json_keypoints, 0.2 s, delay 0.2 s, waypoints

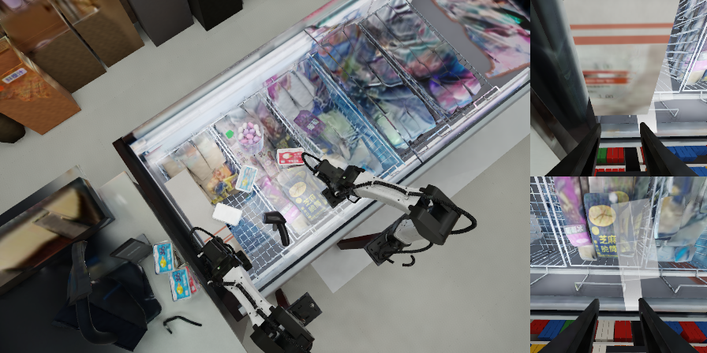R 243 -154 443, -2 0 -100, 2 -100 0, 51. L 251 267 441, -1 -2 -100, 0 -100 2, 50. Camera 229 166 1620, 18 -14 -97, -60 -80 0
{"right": {"points": [245.1, -153.9, 563.4, 242.3, -118.5, 443.4, 243.9, -189.6, 443.5]}, "left": {"points": [252.8, 269.4, 561.1, 251.0, 232.4, 441.8, 251.0, 302.3, 440.6]}}

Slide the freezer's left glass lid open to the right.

{"right": {"points": [246.6, -150.7, 543.5, 245.4, -115.8, 423.4, 245.5, -185.9, 423.5]}, "left": {"points": [255.0, 268.1, 543.2, 253.9, 232.8, 423.3, 253.7, 302.7, 423.1]}}
